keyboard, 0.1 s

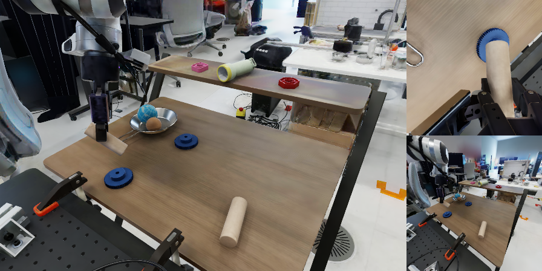R -231 306 484, -6 90 -43, 26 -40 -88, 29. Camera 401, -2 55 84, 100 4 0

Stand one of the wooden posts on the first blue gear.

> d3 r1 s3 k1 q3 j3 x29
